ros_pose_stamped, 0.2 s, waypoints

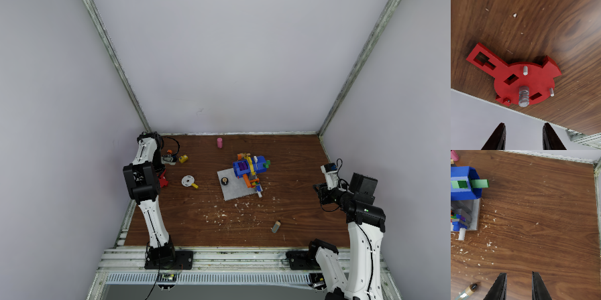R 228 -322 239, 73 13 -67, 17 -99 -1, 27. L 392 437 89, -15 21 -97, -82 -57 0, 38. Camera -130 49 910, 64 2 -77, 0 -100 -2
right_pose: {position: {x: 0.2281, y: -0.3222, z: 0.2389}, orientation: {x: -0.910, y: -0.077, z: -0.406, w: 0.038}}
right_gripper: {position: 0.0266}
left_pose: {position: {x: 0.3921, y: 0.4373, z: 0.0885}, orientation: {x: -0.879, y: 0.459, z: 0.115, w: 0.060}}
left_gripper: {position: 0.0384}

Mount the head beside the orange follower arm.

right_pose: {position: {x: 0.2279, y: -0.3221, z: 0.2390}, orientation: {x: -0.910, y: -0.077, z: -0.406, w: 0.038}}
right_gripper: {position: 0.0260}
left_pose: {position: {x: 0.3889, y: 0.4431, z: 0.0666}, orientation: {x: -0.878, y: 0.462, z: 0.115, w: 0.060}}
left_gripper: {position: 0.0387}
